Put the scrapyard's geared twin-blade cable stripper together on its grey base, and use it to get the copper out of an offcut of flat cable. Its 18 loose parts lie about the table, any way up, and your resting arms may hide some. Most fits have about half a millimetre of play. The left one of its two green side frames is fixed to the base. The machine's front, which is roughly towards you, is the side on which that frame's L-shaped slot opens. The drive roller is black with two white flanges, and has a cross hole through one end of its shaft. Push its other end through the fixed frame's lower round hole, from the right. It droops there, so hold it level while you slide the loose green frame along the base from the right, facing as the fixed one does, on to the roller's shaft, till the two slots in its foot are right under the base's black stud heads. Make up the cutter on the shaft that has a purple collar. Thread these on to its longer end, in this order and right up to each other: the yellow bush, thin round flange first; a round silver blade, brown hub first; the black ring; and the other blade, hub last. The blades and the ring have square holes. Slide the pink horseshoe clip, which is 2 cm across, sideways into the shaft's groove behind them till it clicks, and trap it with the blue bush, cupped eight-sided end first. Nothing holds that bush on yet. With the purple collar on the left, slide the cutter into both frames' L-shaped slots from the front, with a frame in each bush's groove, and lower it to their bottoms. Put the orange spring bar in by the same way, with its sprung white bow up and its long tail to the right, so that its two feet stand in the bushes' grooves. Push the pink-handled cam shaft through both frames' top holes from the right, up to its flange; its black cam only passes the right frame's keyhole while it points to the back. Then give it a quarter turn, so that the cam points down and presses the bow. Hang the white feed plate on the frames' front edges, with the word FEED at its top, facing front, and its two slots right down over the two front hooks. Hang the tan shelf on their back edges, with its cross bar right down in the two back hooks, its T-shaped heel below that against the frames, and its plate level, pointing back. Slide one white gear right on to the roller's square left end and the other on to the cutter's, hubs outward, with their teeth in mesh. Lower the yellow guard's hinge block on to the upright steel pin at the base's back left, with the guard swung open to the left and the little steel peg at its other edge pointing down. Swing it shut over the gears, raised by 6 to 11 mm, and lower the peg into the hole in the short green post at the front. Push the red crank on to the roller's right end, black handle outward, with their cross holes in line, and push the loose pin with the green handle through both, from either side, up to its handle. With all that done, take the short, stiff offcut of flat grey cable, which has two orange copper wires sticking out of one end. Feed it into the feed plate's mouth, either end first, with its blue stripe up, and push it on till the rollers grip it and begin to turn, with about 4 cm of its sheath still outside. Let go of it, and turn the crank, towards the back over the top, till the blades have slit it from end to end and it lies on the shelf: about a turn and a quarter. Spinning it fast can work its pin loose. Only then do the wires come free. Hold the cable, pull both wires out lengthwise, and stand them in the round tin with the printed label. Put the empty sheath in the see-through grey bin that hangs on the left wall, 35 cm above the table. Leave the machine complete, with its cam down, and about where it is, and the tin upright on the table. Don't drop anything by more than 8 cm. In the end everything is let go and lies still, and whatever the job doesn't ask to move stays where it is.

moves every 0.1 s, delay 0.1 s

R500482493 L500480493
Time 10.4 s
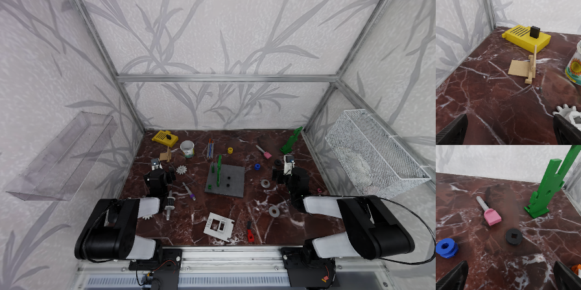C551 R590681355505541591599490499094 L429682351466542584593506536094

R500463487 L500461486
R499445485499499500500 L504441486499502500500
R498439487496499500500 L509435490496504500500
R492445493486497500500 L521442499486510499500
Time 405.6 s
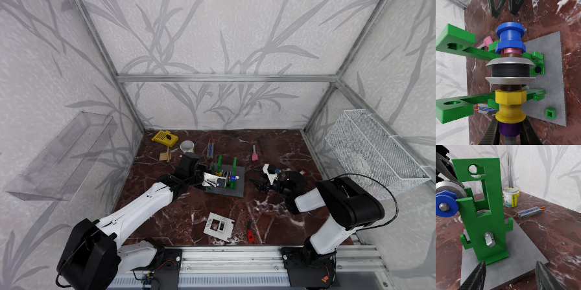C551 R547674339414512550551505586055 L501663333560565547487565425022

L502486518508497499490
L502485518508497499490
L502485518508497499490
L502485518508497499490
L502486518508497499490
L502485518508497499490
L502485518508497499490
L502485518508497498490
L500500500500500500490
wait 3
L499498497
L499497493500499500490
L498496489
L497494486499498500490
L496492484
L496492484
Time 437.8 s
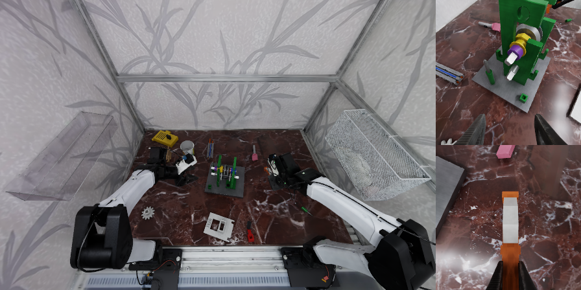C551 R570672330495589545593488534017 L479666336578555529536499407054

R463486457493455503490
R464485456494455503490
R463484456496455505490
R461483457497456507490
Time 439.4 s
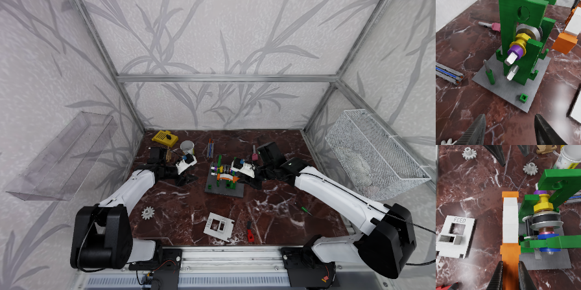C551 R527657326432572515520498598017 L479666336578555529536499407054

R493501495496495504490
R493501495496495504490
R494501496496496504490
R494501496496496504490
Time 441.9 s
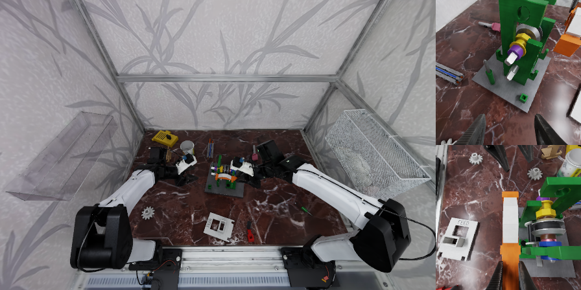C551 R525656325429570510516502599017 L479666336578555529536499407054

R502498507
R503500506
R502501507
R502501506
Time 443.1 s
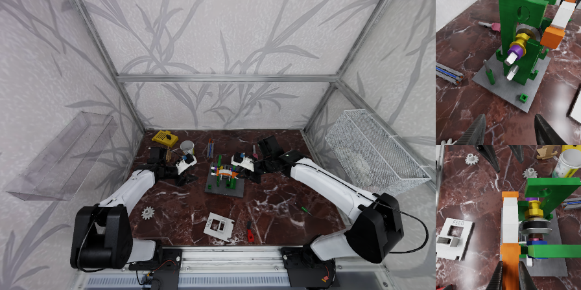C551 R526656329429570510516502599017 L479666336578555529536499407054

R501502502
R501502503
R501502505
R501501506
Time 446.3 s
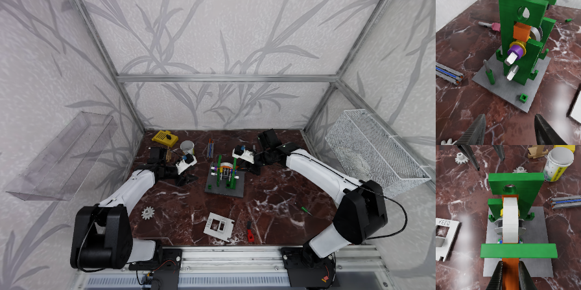C551 R528658340429569510516502599017 L479666336578555529536499407054

R501506499
R501507499
R501507499
R501505499
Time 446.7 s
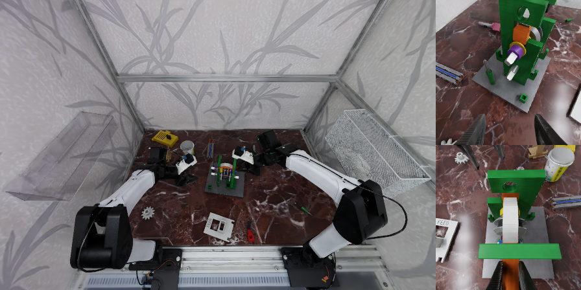C551 R528659340428568510516502599017 L479666336578555529536499407054

R501505499
R502505499
R502505499
R502505499
R502505499
R502505499
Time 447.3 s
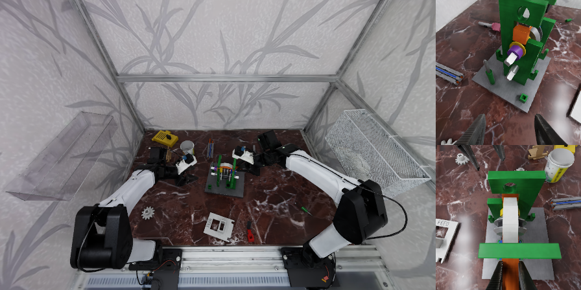C551 R528659340427568510516502599017 L479666336578555529536499407054

R502505499
R502505499
R502505499
R502505499
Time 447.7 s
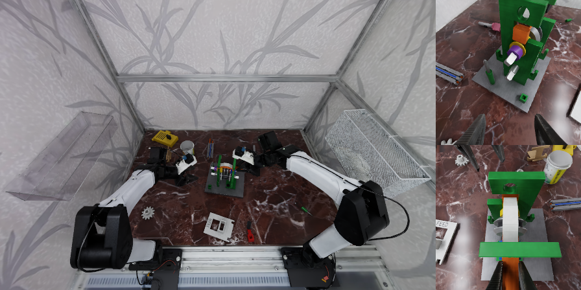C551 R528659340427567511516501599017 L479666336578555529536499407054

R502505499
R502505499
R502504499498500498490
R502502499
R503501499
R503501498
R503500498
R503499498
R503499498
R503499498
R503501499
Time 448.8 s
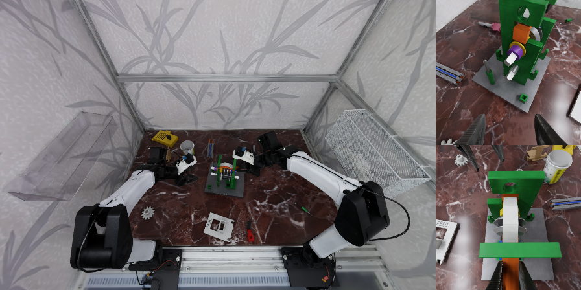C551 R528659339427567511516501599017 L479666336578555529536499407054

R502502499
R502503499498499498490
R502504499498499497490
R502504499498499497490
R502503499498499498490
R502503499498499498490
R501503499498499498490
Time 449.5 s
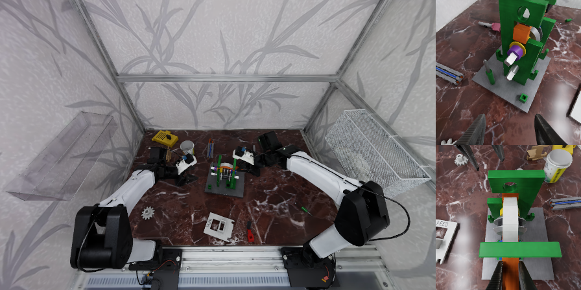C551 R528659339427568511516501599017 L479666336578555529536499407054

R502503499498499498490
R502503499498499498490
R502503499498499498490
R502504499498499498490
R502503499498499498490
R501503500
R501503500
R501503500
R501503500
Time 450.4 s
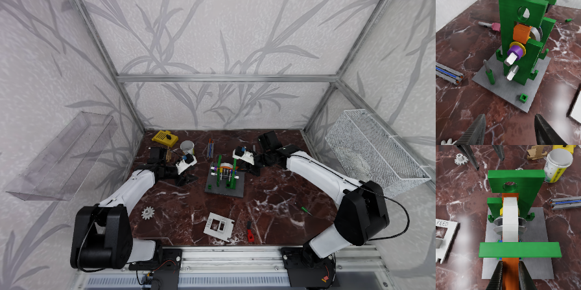C551 R528659339427568511516502599017 L479666336578555529536499407054

R501503500
R501503500
R500501499499500500518
R499499498500500502518
R499498498500500502513
R497494500501499504500
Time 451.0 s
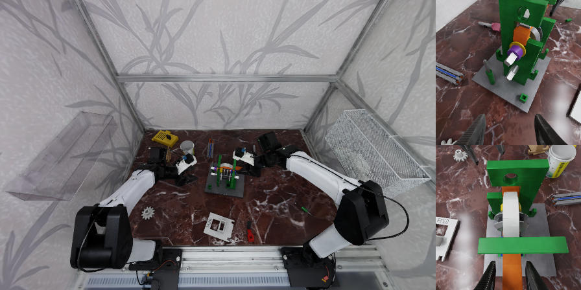C551 R529662338429570510517504598034 L479666336578555529536499407054

R495490502502499504500
R495489502502499504500
R495489502502499505500
R495489502502499505500
R495489501502499505500
R495489501502499505500
R495489502502499505500
R495489502502499505500
R495489502502499505500
R495489502502499505500
R495489501502499505500
R495489502502498505522 L505501500509503505500
R496490503502498504522 L510502501517505509500
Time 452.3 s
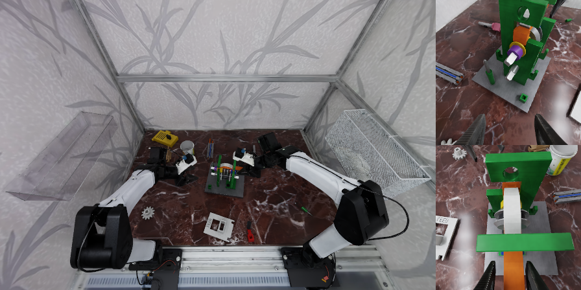C551 R529662339429570510518504598044 L479666337578555530536499407054

R496490503502498504512 L515501502527507512500
R496490503502498504500 L518495504534508514500
R506483500502498504500 L517488508540508514500
R516476498502498504500 L517483511542507514500
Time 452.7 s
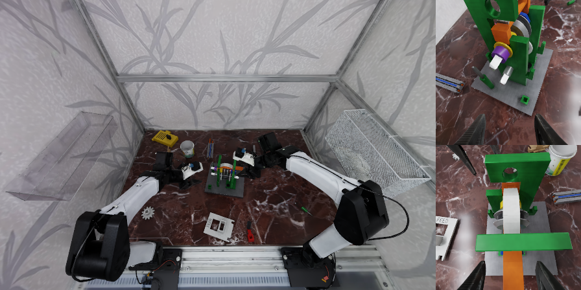C551 R530662339429570510518504598055 L486668334574557535525525407054

R524470507505501506500 L516478511544505513500
R526464515510504508500 L516474510545504512500
R529459533517509511500 L516467507546502509500
R531459547522513513500 L515462506546501507500
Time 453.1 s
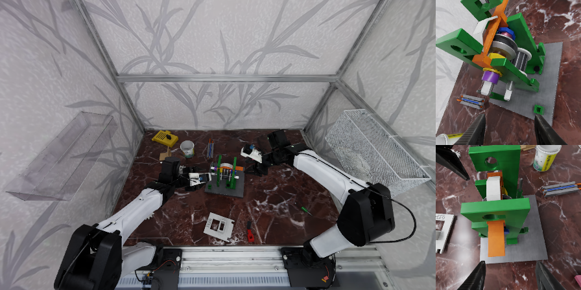C551 R541656346428566522528499596055 L493665332572548550511564424054

R535473557523517512500 L515456503547499505500
R537486560521519511500 L514451500547497502500
R535506556516519508500 L518448499546494499500
R533520555512519505500 L522446501545491496500
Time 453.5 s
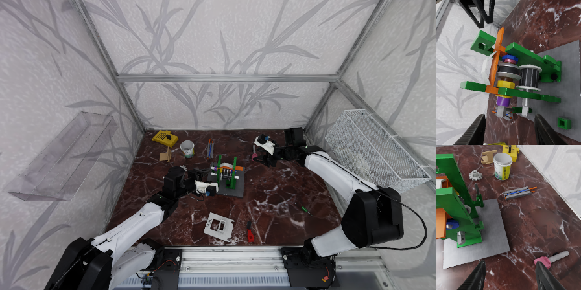C551 R555657362431556546548488587055 L501658329573528563506589454054

R534537551507519502500 L520447501539488492500
R536545547505520500500 L515450502534486489500
R541545541505521499500 L503460505524487490500
R544543538505522499500 L495468507516489491500
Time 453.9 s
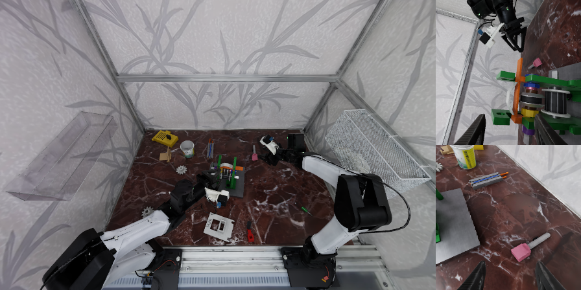C551 R565674372441558556563490577055 L509651327571509570510597477054

R544540532506522499500 L491474507511491493500
R544538528506522499500 L491482505507494495500
R537528522507518499500 L494488503505496497500
R532520519507516499500 L495490502504497497500
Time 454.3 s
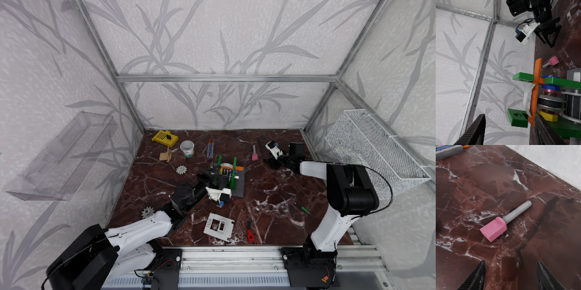C551 R578691377455561565578490562055 L508647328568502573515598484054

R520504516508510500500 L495490501504497497500
R510495514508506500500 L495491501504497497500
R504491511507503500500 L496491501504497497500
R502492508505501500500 L496491501504497498500
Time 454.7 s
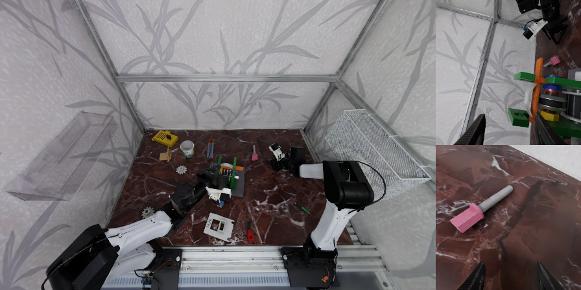C551 R583694379461559571582488556055 L508646329567501574515598484054

R501494506504501500500 L496492501503497498500
R501495505503501500500 L496492501503498498500
R501495505503501500500 L496492501503498498500
R501495505504500500500 L496492501503498498500
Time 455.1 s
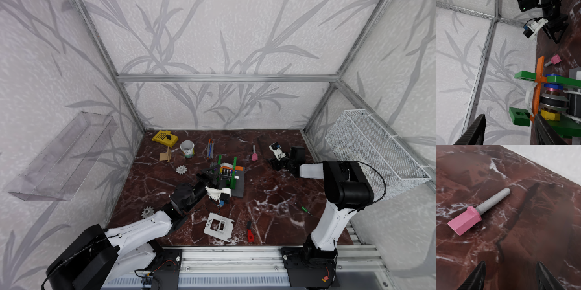C551 R583694379461559571583488555055 L508646329567501574515598485054

R501495505504500500500 L497492500503498498500
R501495505504500500500 L497492500503498498500
R500496504503500500500 L497492500503498498500
R500496504503500500500 L496492501503498498500
R500496504503500500500 L496492501503498498500
R501496504 L496493501503498498500
R501496504503500500500 L497493500503499498500
R500496504503500500500 L497493500503499498500
R500496504503500500500 L498493500503499498500
R500496504503500500500 L498493500503499498500
R501496504503500500500 L498493500502499498500
R501496504503500500500 L498494500502499498500
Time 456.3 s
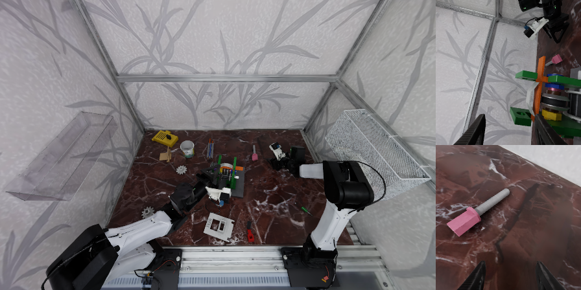C551 R583693380461558572583487555055 L507646329567501575515598486054

R500496504 L498494500502499498500
R500497503 L498494500502499498500
R500497503 L498494500502499498500
R501497503 L498494500502499498500
R500497503 L498494500502499498500
R500497503 L498495500
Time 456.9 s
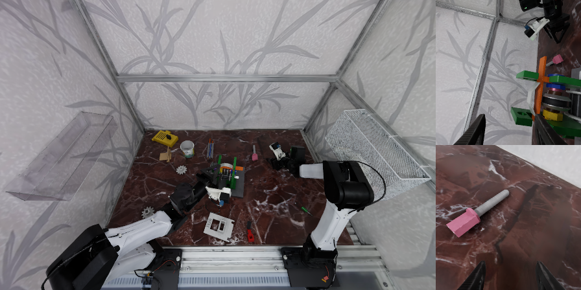C551 R583693380461558572583487555055 L507645329566499575516598487054

R500497503 L498497499
R500497503 L498498499
R500497503 L499498499
R500498503 L499497500
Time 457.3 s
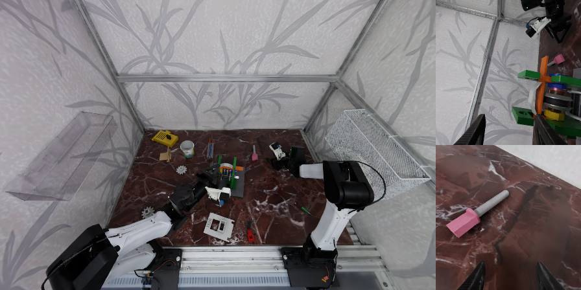C551 R583693380461557572583487555055 L507645329566499575516598487054

R500499502 L499497500
L499497500
L499497499
L499497500
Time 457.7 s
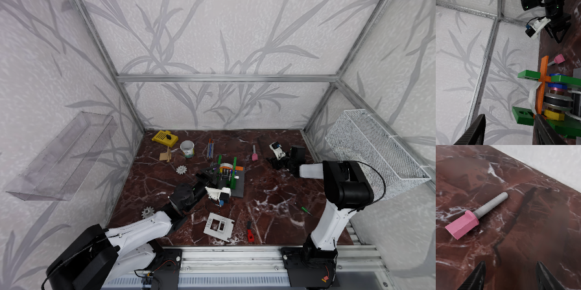C551 R583693381461556573583486555055 L507645329566499575517598487054

L499497500
L499497499
R490490503499507503500 L497501502493500496500
R481479507499514506500 L494504505484501494500
R470464508500523510500 L490508506475501491500
R461448508502528514500 L489509507468502488500
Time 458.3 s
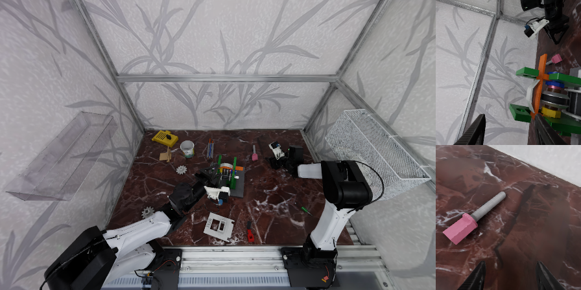C551 R579693381466558574588491547055 L505646330565504576520595478054

R464452504503534516500 L490510503465502486500
R471467500501538517500 L490514499462502486500
R481499494497538514500 L490516493460501485500
R489521490495537510500 L488515490460500485500
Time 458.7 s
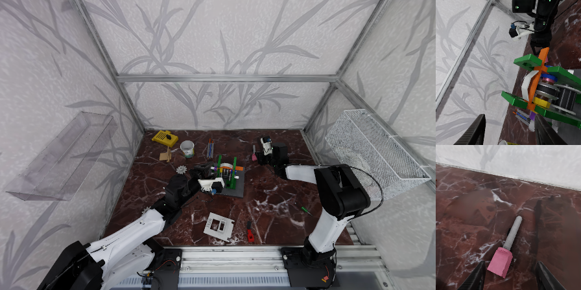C551 R562684380482554582598505517055 L499648332565520573535578448054

R497529489496533507500 L487513487460499484500
R502532487496528504500 L486511485460498484500
R506517492499520502500 L487509481460497484500
R507502498502513501500 L487507477460496483500
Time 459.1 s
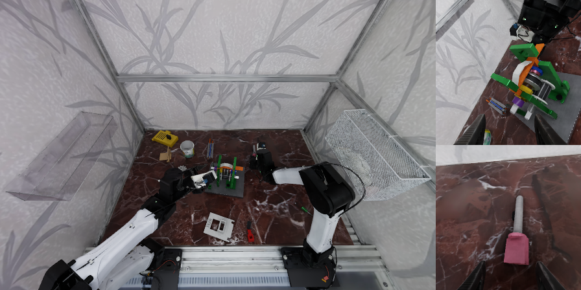C551 R560694376498559580599509496055 L494650330566533568546554429054

R507495501503508500500 L487506474461495483500
R504495501502505499500 L487505473461494484500
R502496501502503499500 L489504474465494485500
R501496500 L491502475469495486500
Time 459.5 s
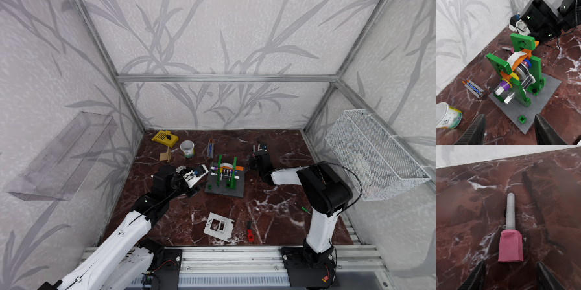C551 R561694376502558581599510490055 L489651323566545559559517421054

R500496500 L495501480478497490500
R500496500 L499500486485499494500
R500496500 L502497491491501496500
R500496500 L502495494495501497500
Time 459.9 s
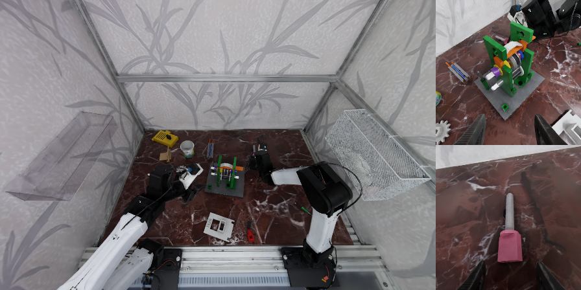C551 R561694376503558581599510490055 L488652320567550555562504421054

R499497500 L502493496497501497500
R499497500 L501493497498501498500
R499497500 L501492497
R499498500 L502492498
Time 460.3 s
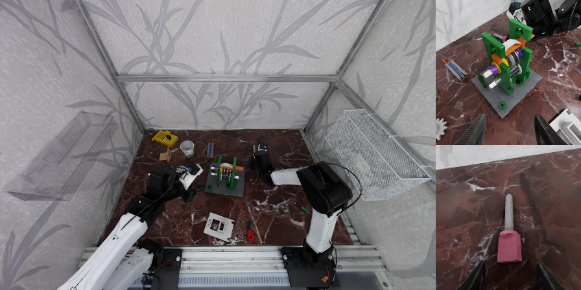C551 R561693376504558582599509489055 L488653320567551554562502421054

R499498500 L502492498
R499498500 L502491498
R499498500 L502491498
R499498500 L502491498
R499498500 L502491498
R499498500 L502491498
L501493498
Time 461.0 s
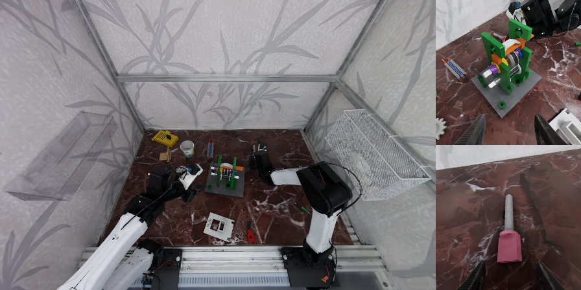C551 R561693376504557582599509489055 L488651320568550554561501421054

L501497498
hold
hold
hold
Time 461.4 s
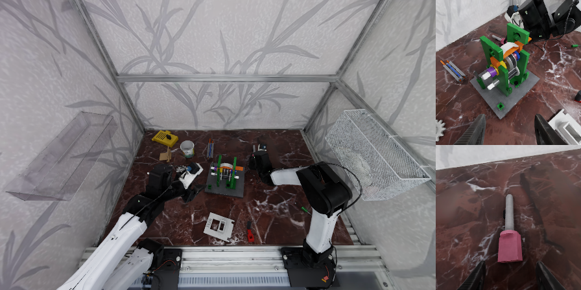C551 R561693376504557582599509489055 L488651319568550553561501421054

R500503507502500504490
R501507512503500507490
R501511516503500509494
R500513512501500507500
